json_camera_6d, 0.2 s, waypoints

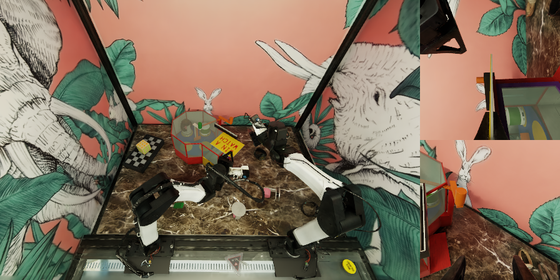R 217 -58 849, -28 -49 83, 85 -52 -2, 49. L 98 68 825, 41 -66 62, -5 67 74, 3. Camera 874, 1 -65 -76
{"right": {"position": [0.217, -0.058, 0.849], "rotation": [-0.439, -0.701, -0.562, 0.855, -0.519, -0.020], "gripper": 0.049}, "left": {"position": [0.098, 0.068, 0.825], "rotation": [0.910, 0.337, -0.242, -0.050, 0.668, 0.743], "gripper": 0.003}}

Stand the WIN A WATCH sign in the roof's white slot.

{"right": {"position": [0.205, -0.047, 0.810], "rotation": [-0.573, -0.485, -0.661, 0.737, -0.657, -0.157], "gripper": 0.044}, "left": {"position": [0.084, 0.043, 0.794], "rotation": [0.796, 0.476, -0.373, -0.051, 0.668, 0.743], "gripper": 0.000}}
